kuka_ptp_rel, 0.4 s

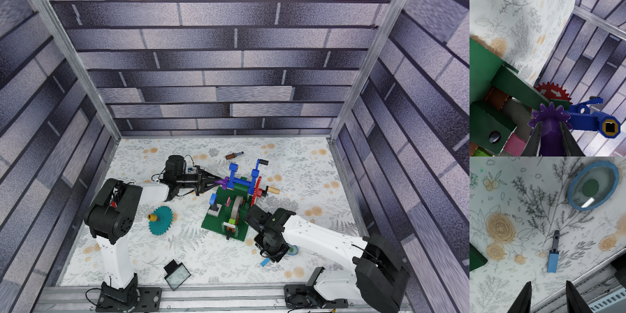R joints 49 75 45 -60 0 94, 126 -160 74, -1 0 -100, -72 -69 1, 37. L joints -18 114 59 26 58 -91, 390 25 125, 16 -95 -26, 46 -16 87, 20. Camera -115 -36 903, 63 -1 -78, -2 -100 0

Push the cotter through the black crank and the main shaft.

R: PTP_REL {A1 1.48, A2 0.28, A3 -2.05, A4 0.77, A5 -0.09, A6 2.16}
R: GRIP(37.6)
L: GRIP(0.0)
